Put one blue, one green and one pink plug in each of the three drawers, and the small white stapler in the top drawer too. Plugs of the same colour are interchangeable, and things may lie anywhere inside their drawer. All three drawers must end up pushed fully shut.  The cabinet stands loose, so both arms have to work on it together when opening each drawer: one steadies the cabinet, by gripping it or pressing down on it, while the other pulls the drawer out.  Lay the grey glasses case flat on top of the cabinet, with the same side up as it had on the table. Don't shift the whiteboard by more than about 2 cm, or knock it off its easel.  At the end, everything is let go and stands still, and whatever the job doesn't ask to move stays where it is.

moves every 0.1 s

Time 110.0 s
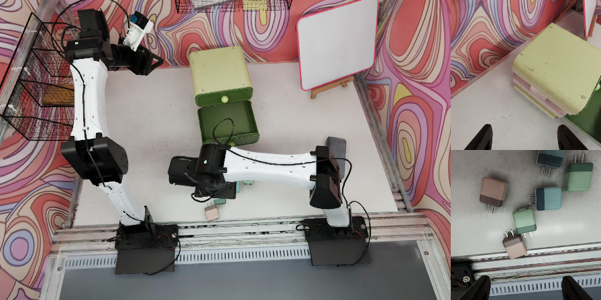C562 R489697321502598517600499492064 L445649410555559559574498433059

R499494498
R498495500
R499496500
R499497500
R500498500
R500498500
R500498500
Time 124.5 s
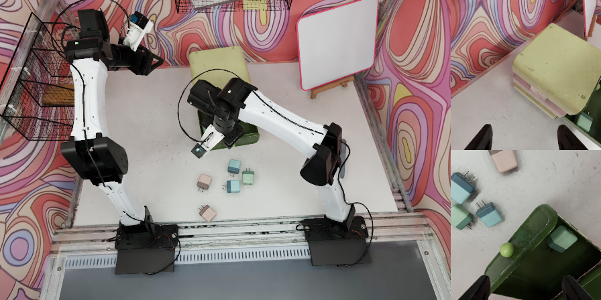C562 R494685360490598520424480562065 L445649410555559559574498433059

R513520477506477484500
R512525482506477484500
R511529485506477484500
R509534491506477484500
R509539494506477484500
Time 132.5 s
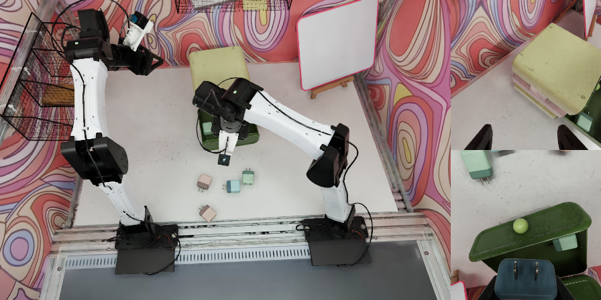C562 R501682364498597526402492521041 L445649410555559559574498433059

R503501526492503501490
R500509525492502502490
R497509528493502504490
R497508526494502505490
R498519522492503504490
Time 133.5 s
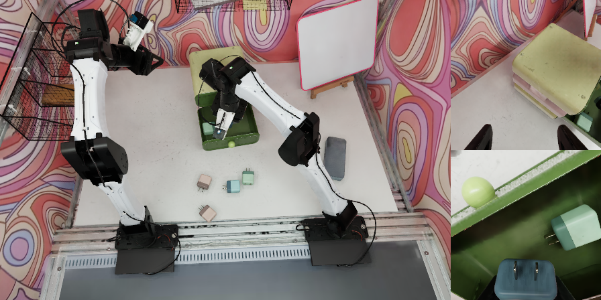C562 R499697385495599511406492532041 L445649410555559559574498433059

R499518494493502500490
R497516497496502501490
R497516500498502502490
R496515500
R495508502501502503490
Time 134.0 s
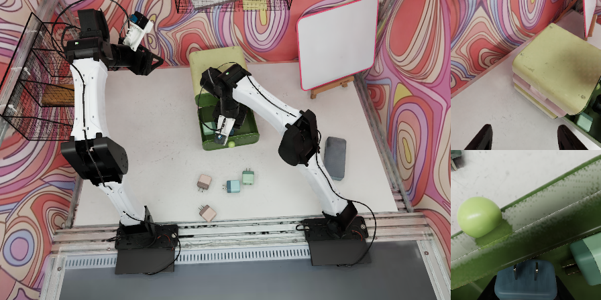C562 R500706383500600503406499533041 L445649410555559559574498433059

R493500504503502505490
R494499503503502505490
R495497502502502504490
R495491501503502505490
R495491501502502504490
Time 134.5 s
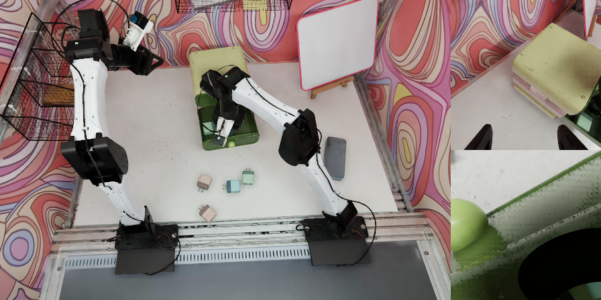C562 R499708383499600503406498533041 L445649410555559559574498433059

R496491500502501504490
R496491500502501504490
R496491500502501504490
R496491500502501504490
R497492500502501503490
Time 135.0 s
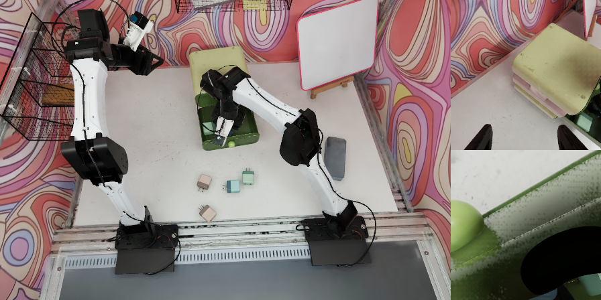C562 R499708384497600504406496533041 L445649410555559559574498433059

R498493500
R499495499
hold
hold
hold
hold
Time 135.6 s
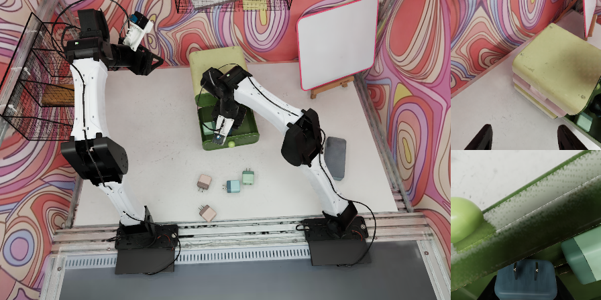C562 R498706384495600505406494534041 L445649410555559559574498433059

R501501500499500500514
R501500500499500500511
R501500500499500500508
R500500499
hold
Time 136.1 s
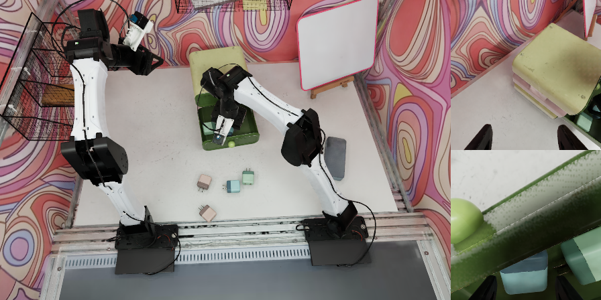C562 R498706384495600505406494534052 L445649410555559559574498433059

hold
R501484498
R500467498501500500500
R494454487503499503500
R491459472502499503500
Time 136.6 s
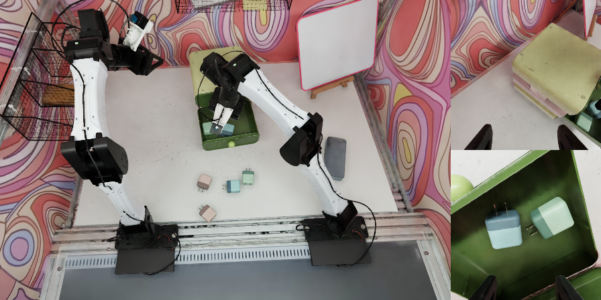C562 R495691386485598514408481533052 L445649410555559559574498433059

R493483454496499497500
R488488447495499497500
R486490448496500497500
R493495465497502497500
R493505469496503495511
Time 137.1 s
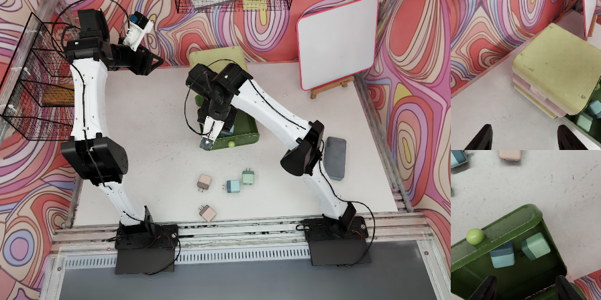C562 R487685369483598512407480530054 L445649410555559559574498433059

R493513467495503494511
R490517462494503493506
R492516467495502493500
R491518471496502494500
R493528474496503492500
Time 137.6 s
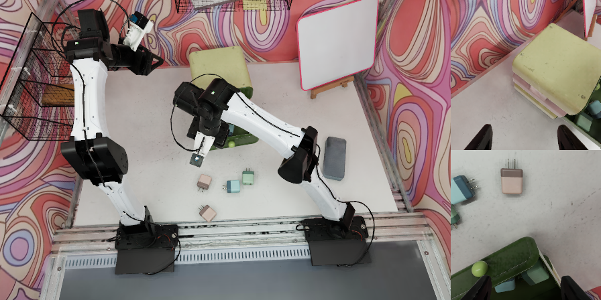C562 R482689356487599507406485532062 L445649410555559559574498433059

R492537472495503491500
R491529480497502494500
R487531483498502496500
R487536486498503496500
R488544484497503495500
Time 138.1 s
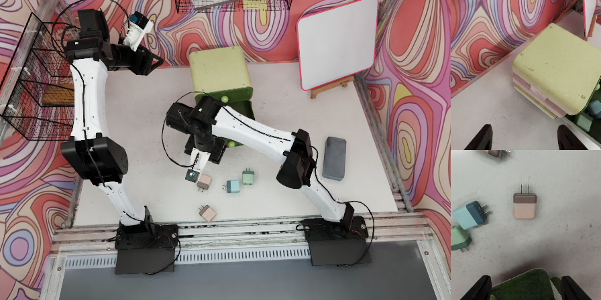C562 R481698348495600502406495534062 L445649410555559559574498433059

R487539486498502496500
R488539489498501497500
R490537494
R493539495498501497500
R493535496
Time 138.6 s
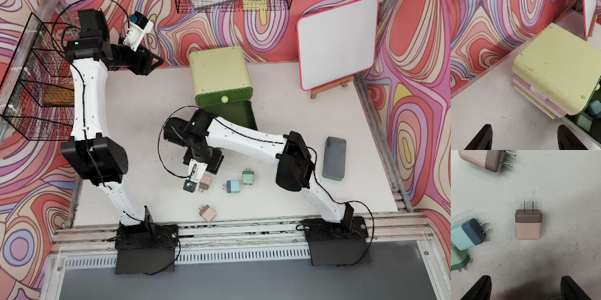C562 R479707344498600500406498535062 L445649410555559559574498433059

R492530496
R493529495
R494528495
R494526495499500498500
R495526495498500497500
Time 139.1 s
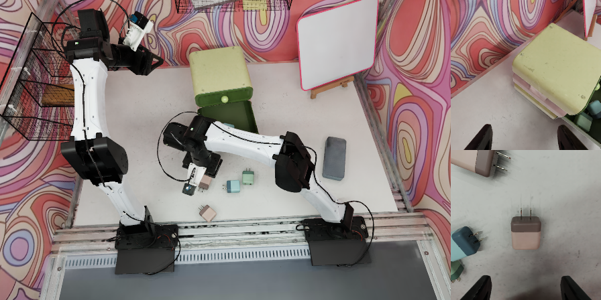C562 R478712343498600500407498536062 L445649410555559559574498433059

R496526495498500497500
R497526495498500497500
R498523495498500497500
R498521496498500497500
R498520496499500497500
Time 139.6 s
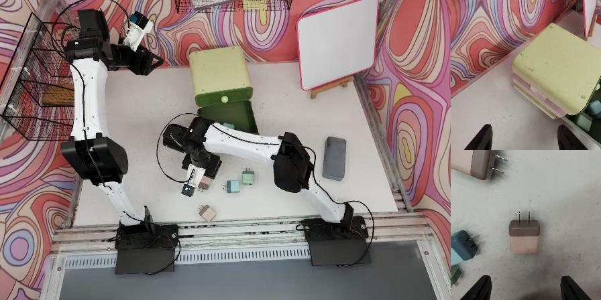C562 R478713343498600500407498536062 L445649410555559559574498433059

R499520496499499497500
R499520496499499497500
R500517497499499497500
R500511499
R500504500
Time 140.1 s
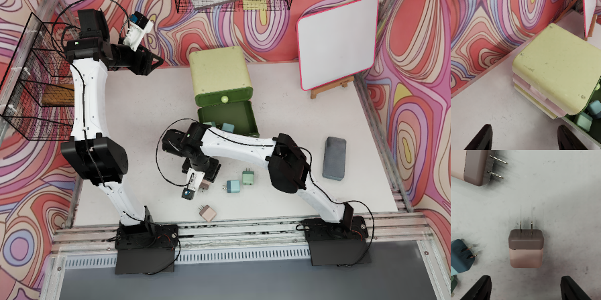C562 R477719342500600499406501535062 L445649410555559559574498433059

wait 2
R500498500
R500498500
R500498500
R500498500
R500498500
R501498500
R500498500
R501498500
R500508500
R501517501
R501523501
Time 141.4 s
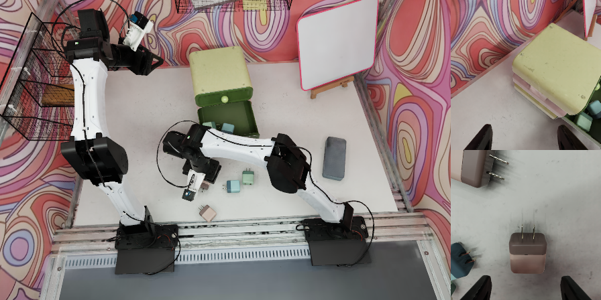C562 R478720342501600498406502535062 L445649410555559559574498433059

R499522502
R495517503
R494514503
R496514503
R498515502
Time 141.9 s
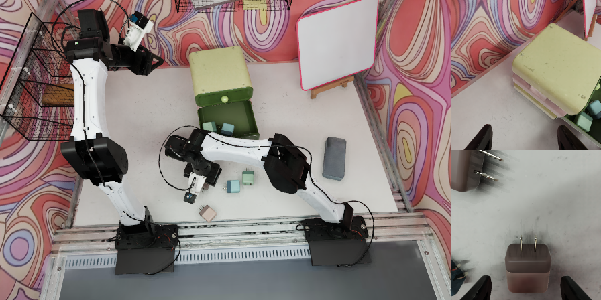C562 R478726342500600499406501535062 L445649410555559559574498433059

R499515502
R498515502
R498515502
R499513502
R501512501
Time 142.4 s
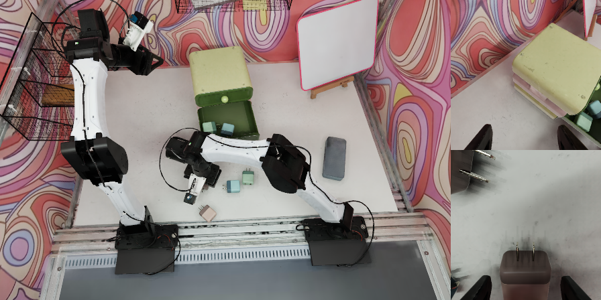C562 R477729342499600499406500535062 L445649410555559559574498433059

R501510501
R501509501
R501508501
R501508501
R501507501
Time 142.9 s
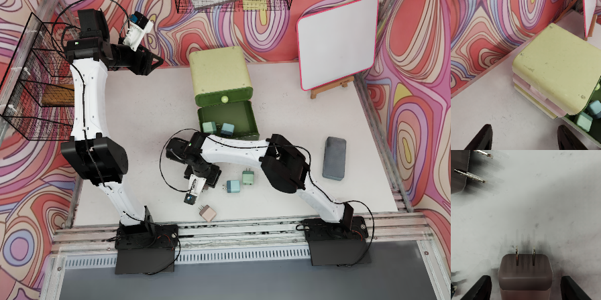C562 R477730342499600499406500535062 L445649410555559559574498433059

R501505501
R501502501
hold
hold
hold
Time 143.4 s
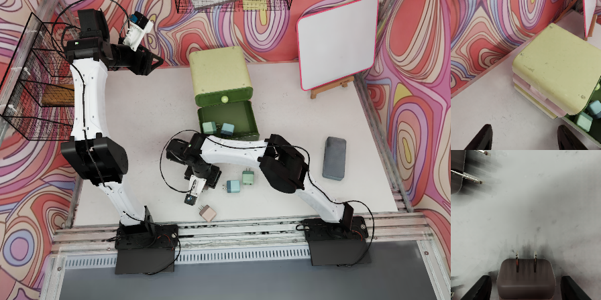C562 R477732342500600499407501535062 L445649410555559559574498433059

R500499501500500500464
R500499501500500499464
R500499501500500499481
R500499501500500500486
R500499501500500500486
R500499501500500500486
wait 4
R502478500501501500490
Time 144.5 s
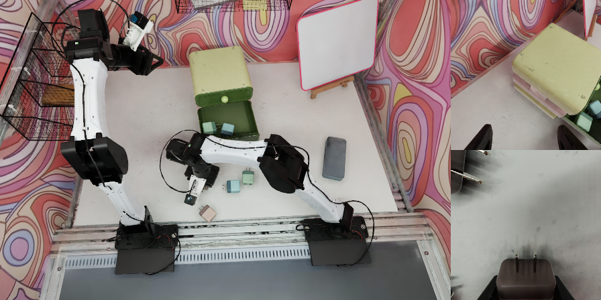C562 R477731342500600499406501535041 L445649410555559559574498433059

R503458501501503500490
R510438504503510501490
R518424505506516503490
R530419508507522503490
R524434508506518503490
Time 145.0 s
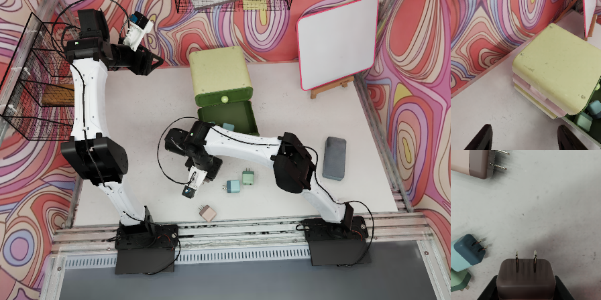C562 R481713343501600503411499546041 L445649410555559559574498433059

R525435513507521505490
R528442518508523504490
R534440522509526504490
R535440532510528506490
R536443538511529507490
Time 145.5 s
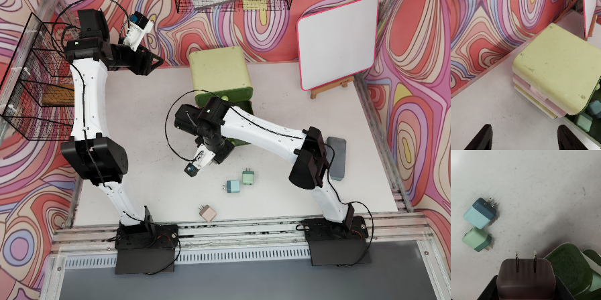C562 R490695352500599512427492568041 L445649410555559559574498433059

R534456540510528506490
R531467539509526505490
R524475532508521505490
R521481533508520505490
R520485535508520506490
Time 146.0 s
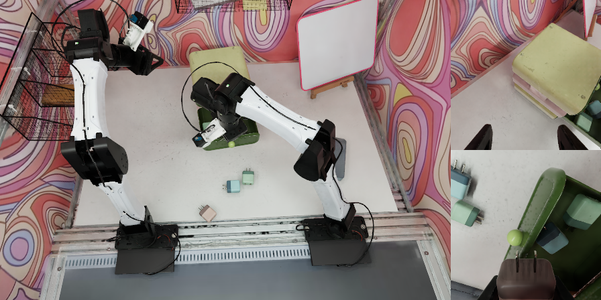C562 R501688367502598519450484585041 L445649410555559559574498433059

R518487534508519506490
R518496536509520505490
R515504537509520505490
R512509535509519505490
R513519533508518504490
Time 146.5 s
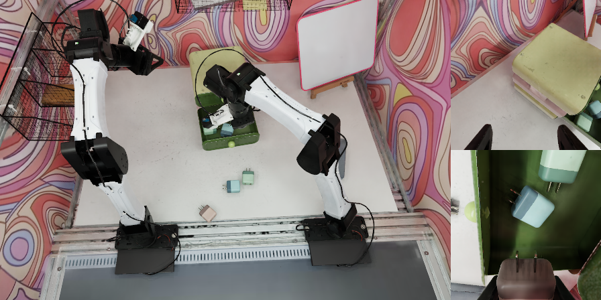C562 R508690379506597524470479593041 L445649410555559559574498433059

R511524530508517504490
R508525526507515504490
R504518524508513505490
R500513521508509506490
R498513517507506505490
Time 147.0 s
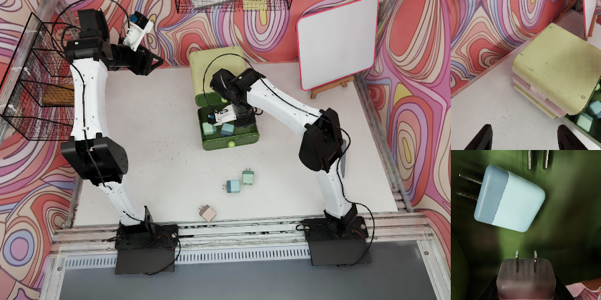C562 R512701386509596526483476596041 L445649410555559559574498433059

R498512514505504504490
R497508513505503504490
R498506512505503504490
R499508510504502503490
R500509509503502502490
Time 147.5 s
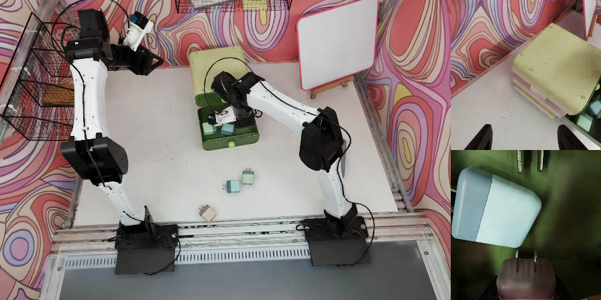C562 R512705388508596527485474595041 L445649410555559559574498433059

R500508510504502502490
R500507510504502502490
R501507508503502502490
R501507505
R501507502
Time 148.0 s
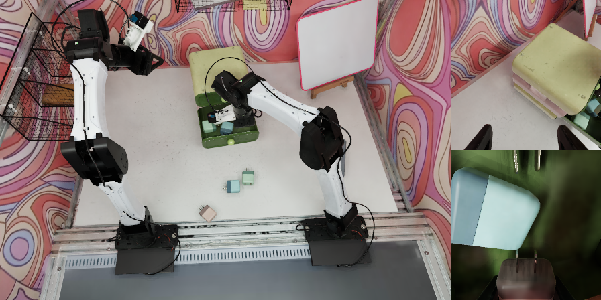C562 R512705390507595530486471595041 L445649410555559559574498433059

R501506501
R501506500
R501506500
R502506499
R502506498
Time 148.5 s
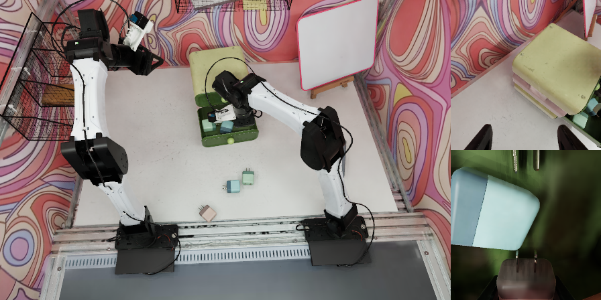C562 R512705391506595532487469594041 L445649410555559559574498433059

R502505497
R502505497
R502505497
R502505497
R502505497
R501505497498500499514 L513503508500501501500
R501505497498500499511 L525506515500503501500
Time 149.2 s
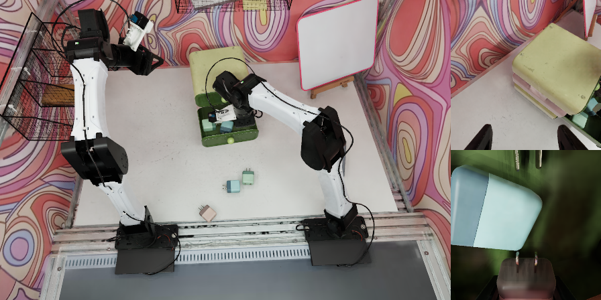C562 R512707391507595531487470595047 L446649410555559559574498433059

R501504497498500499508 L534508521500503501500
R498496501 L538511527500503500500
R497491503 L535514529499501500500
R497491503 L532513529500500501500
R496481499 L533512529500500501491
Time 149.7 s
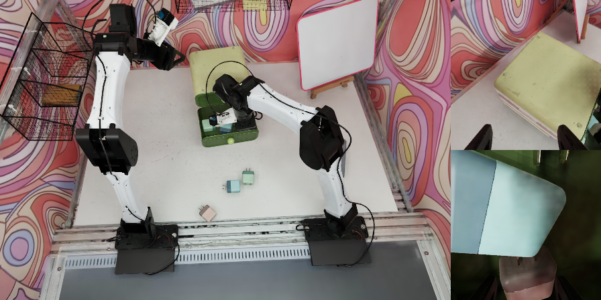C562 R513709390509595529487473595052 L460653417558560555569498428059

R495470496 L535512528501500501491
R494464493 L534512528501500500495
R494463491504503505500 L534517527501500500500
R494464488505506508500 L534519527501500500500
R493464488507508511500 L533520526501500500500
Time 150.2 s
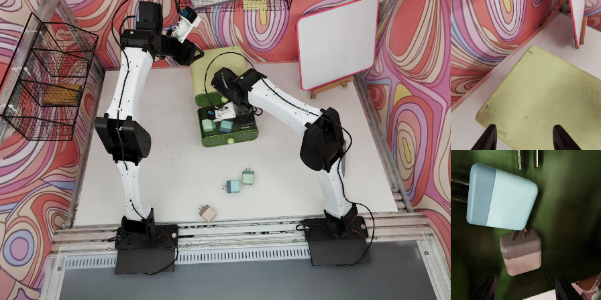C562 R512699388507595530491471595052 L476658426561560552566498425051

R492460488510511515500 L529527523
R492462486511513518500 L524534520502499500500
R491471488510511516500 L515532516
R488474488511513518500 L507519513
R486475488513515520500 L503499512505498499500
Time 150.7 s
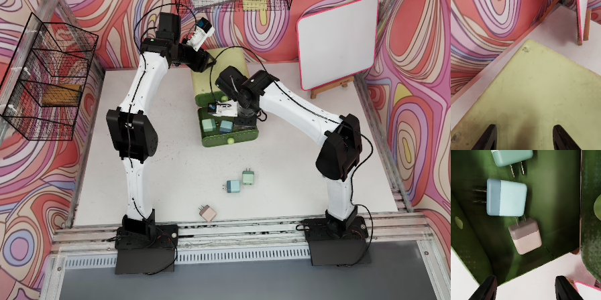C562 R511691382497593537510464593052 L484670431561561550565497424051

R486476484514517522500 L501499510505499499500
R485474484516518524500 L501507507503499500500
R484474486518519526500 L500513505
R485477488518520526500 L500514503
R486481489518521526500 L500508503
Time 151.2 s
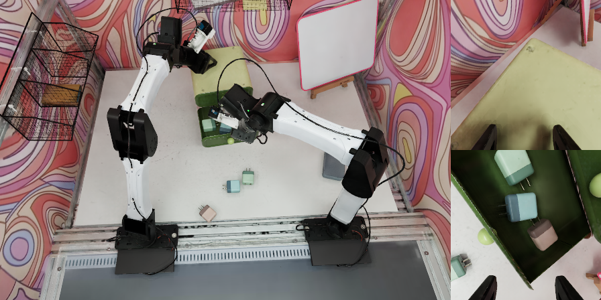C562 R509688371485586548535459584052 L484673432561560552565498424051

R486482490519521527500 L499509502
R487484490519521527500 L499512501
R488484491519522528500 L499515500
R488485493520522529500 L499515500
R489487493520522530500 L498515499497499501500
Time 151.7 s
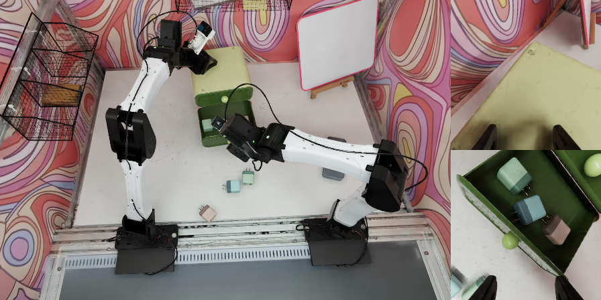C562 R506691363478576562558459570052 L484673433562557554565501424051

R490490494520522530500 L498515499496499501500
R491489495519522531500 L498515498496499502500
R491490497519523532500 L498515497495499502500
R492491498520523533500 L498515497495499502500
R493493501520522533500 L498515498496499502500
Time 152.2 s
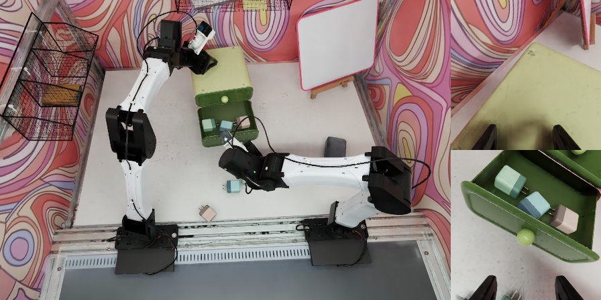C562 R504698356476558578582469549052 L484674433562556555565501424051

R493496503519522533500 L498514498496499502500
R493501507518522533500 L498514498496499502500
R493505509518522532500 L498514498495499502500
R494506521516519529500 L498513497495499501500
R493504532515517527500 L499513497495499501500
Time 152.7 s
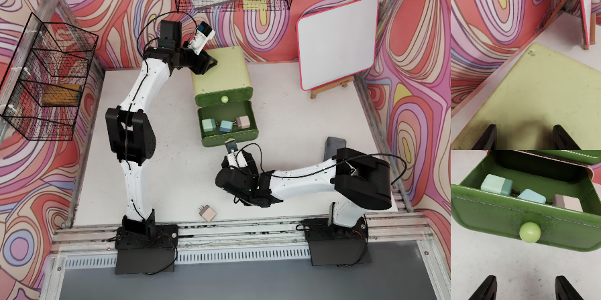C562 R502707357480542588594484529052 L484674433562556555565502424051

R494494528512512522500 L499513497495499501500
R496486529510509517500 L499512498496499501500
R496480527509506513500 L499511498496499501500
R495483535507504509500 L499511498496499501500
R493486543506503506500 L499511498496499501500
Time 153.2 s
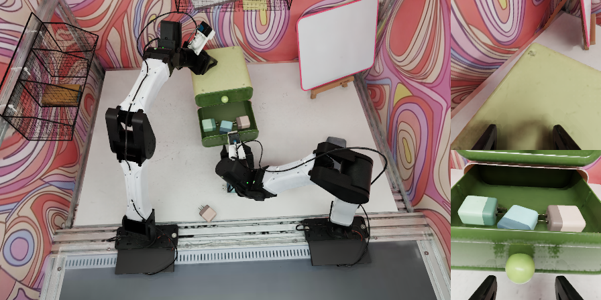C562 R501709369484534593598496518052 L484674433562556555565502424051

R489485541505501506500 L499511498496499501500
R487484542506499506500 L499511498496499501500
R487484543506499506500 L499510498496499501500
R487484540506499506500 L499511498496499501500
R487483538506499506500 L499511499496499501500
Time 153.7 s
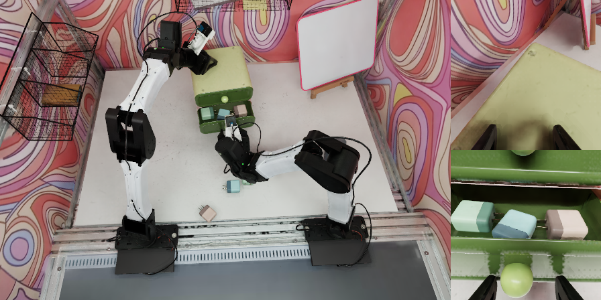C562 R499710385485533593598497517052 L484674433562556555565502424051

R488483532506499506500 L499511499496499501500
R489483529506499506500 L499511498496499501500
R491484525505499505500 L499510498496499501500
R492484522505500505500 L499511498496499501500
R492484519505500505500 L499511498496499501500
